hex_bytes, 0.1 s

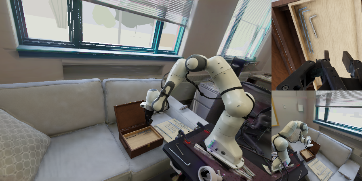R 231 778 948, 6 100 -6, 26 -8 -96, 27. Camera 991, 7 43 90, 99 -16 0

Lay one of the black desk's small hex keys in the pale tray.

80F90B7007F18169A5ACF
